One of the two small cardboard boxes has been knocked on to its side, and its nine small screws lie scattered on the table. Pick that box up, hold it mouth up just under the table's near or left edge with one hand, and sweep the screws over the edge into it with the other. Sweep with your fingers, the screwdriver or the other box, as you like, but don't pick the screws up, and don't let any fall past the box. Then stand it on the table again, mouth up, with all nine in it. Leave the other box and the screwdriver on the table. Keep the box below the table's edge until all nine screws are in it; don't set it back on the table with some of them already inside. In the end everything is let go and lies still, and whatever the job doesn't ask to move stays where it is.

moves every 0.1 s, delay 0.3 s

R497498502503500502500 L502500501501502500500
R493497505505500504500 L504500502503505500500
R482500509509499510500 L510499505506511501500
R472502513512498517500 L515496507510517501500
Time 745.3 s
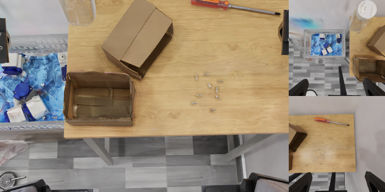C574 R570639321500587549600499501092 L430641317497589546600501504092

R463508513512498523500 L521497507512522500493
R458511515512497527500 L526499506512526500493
R466505513510498522500 L523497505510522500500
R465505514509498523495 L524500505508524500500
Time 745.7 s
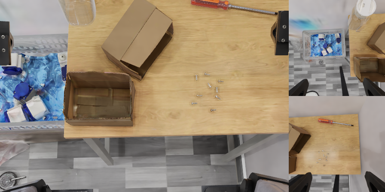C574 R565643322491585552599510501092 L432645319501588547600501495089

R462506514510497525495 L525504504508526500500
R468504510508497520500 L522503502507521499500
R466504510508497522500 L524505502506523499492
R464503513510497525500 L525506503507525499492
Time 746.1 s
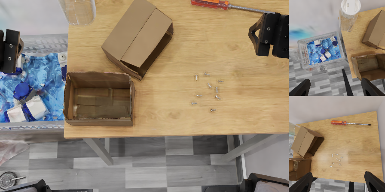C574 R556651325473580554595531502087 L436648320510587549597502476086

R469502509508497521500 L522504502506521499500
R467503510508497523500 L523509503504523498500
R464502513510497525500 L525514506504526497500
R458510511509496529495 L529520505503529497492
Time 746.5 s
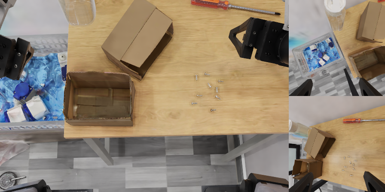C574 R548659326458573553587549502087 L441654320519587546591502459079

R456509511509496531495 L530524505502531497492
R459507515509497530495 L529519504503530497493
R462505517508497529500 L528515503504529497500
R469500517508497524500 L525511501504524497500
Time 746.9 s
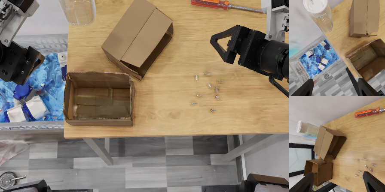C574 R539668327442562553574567502083 L446660321529587540580501440071

R469502517508497525500 L525512500504525496495
R466504516509497527500 L526515499503526496495
R471499512509497522500 L523512499502522496500
R472497516510498522494 L524513498502522496500
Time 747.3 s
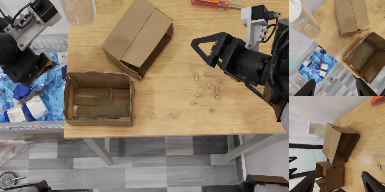C574 R530676330430547554557582502081 L452665322537587534564503423067

R472493522513499523494 L524512498503523495500
R475495519512498521500 L523511497502521495500
R480492516511499518500 L525514497501523495492
R485480517515501516500 L527516496501525495492
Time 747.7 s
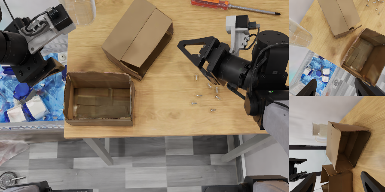C574 R521685333422532554539592500075 L456670322543586526547503412065

R490480512512500511500 L529518497502528495493
R495488505506499506500 L530518497502529495500
R499487502505500503500 L528514499503528495495
R499490500504499502500 L527509500503526495500
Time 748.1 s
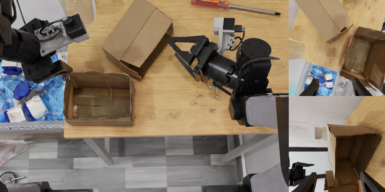C574 R516690337419520556525597501075 L462676323547586517528504404056

R499491500504499502500 L522502501504521495500
R499492500504499502500 L518496502504516495500
R498492499504499501500 L512493497501510495500
R498494499503499501500 L508494493498505495500
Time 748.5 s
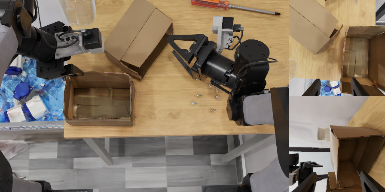C574 R516689338419518556523597502075 L467683324550586506504504400052

R499495499 L506496489496503496500
R499495499 L505497487494502496500
R499495499 L504498484492501496500
R499495499503499501500 L503499482491501497500
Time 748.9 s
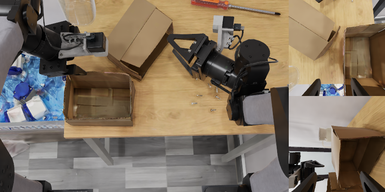C574 R516688338419517556523597503075 L468683324550586505498507400052

R499495499 L503500480490501497500
R499495499 L504500480490501497500
R499497498 L504500482491501497500
R499497498 L504500483491501497500
R499497498 L503499483492501497500
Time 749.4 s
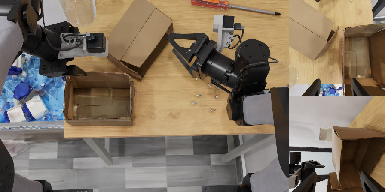C574 R516687338419516557523597505075 L468683324550587504498506400052

R499497498 L503500483492501497500
R499497498 L504499483492501497500
R499497498 L504499483492501497500
R499498498 L504499483492501497500
R499498498 L503500483492501497500
R498498498 L504500483492501497500
R498499498 L504499483492501497500
R499499498 L504499483492501497500
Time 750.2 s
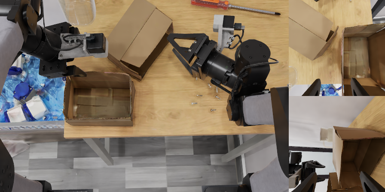C574 R516687338419515557522597505075 L468683324550587504498506400052

L503499484492501497500
L503499484492501497500
R499499498 L504499484492501497500
R498499499 L504499484492501497500
R498499499 L504499484492501497500
L504499484492501497500
R497496504501500501500 L507502484492501497500
R494494509502501501500 L509506485492501497500
R483490518505501501500 L513515485492500497500
R474486528508501502500 L517523487493500497500
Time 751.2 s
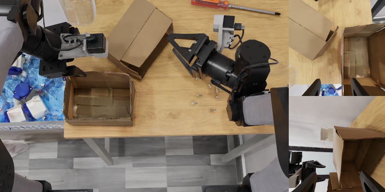C574 R516687338419515557522597505075 L468683323550587504498505400052

R479485528508502502500 L515519490494500497500
R478488530507504502488 L515519495496499497493
R476493531505504501488 L515520497496499497493
R479495526503504501494 L513518495496499497500
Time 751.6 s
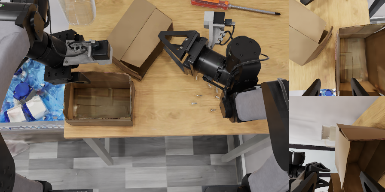C574 R509686341417512554520598509075 L471689320550587499496501400052

R480498525502504501487 L512518496496499497493
R483499524501505501487 L511516497497498497493
R481501525501504500494 L511516496496499497500
R483501522500504500495 L511515495496499497500
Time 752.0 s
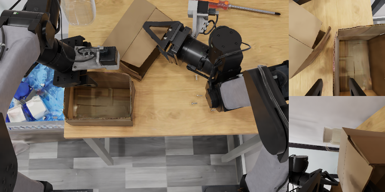C574 R501685346417510554519598511057 L473695321550587500497502400042

R487502519499504500495 L509512495496499498500
R492503516499504500500 L508508494496499498500
R496507511497503499483 L506504494496500498486
R499509507497502498483 L504502493495500498486
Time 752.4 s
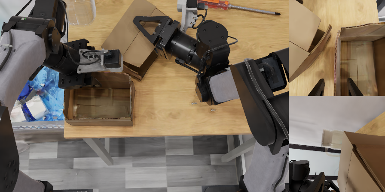C574 R495686351417509555518598512046 L475699321550586500497502400039

R500509504496502498492 L503502492495500498493
R501512503496501497500 L503501492495500498500
R502514501495501497500 L502500491495500498500
R502515501495501497500 L502500491495500497500
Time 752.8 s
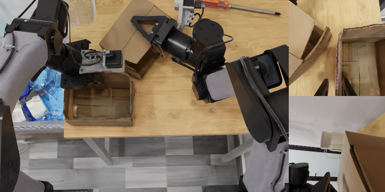C574 R495686351417510555518598511030 L475700321550586501497503400026

R502514501495501497470 L502500492495500498474
R502513501495501497470 L503500491495500498474
R502512501496502497489 L503500491495500498492
R502511501497501497495 L502500491495500498500
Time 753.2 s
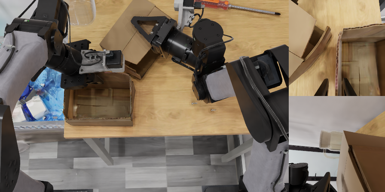C574 R495687351417511555519598509011 L475700321550586501497503400008

R502509502498501497495 L502500491495500498500
R502509502498502497495 L502500491495500498500
R501509501498501497495 L503500491495500498497
R502509502498501497495 L503500491495500498497
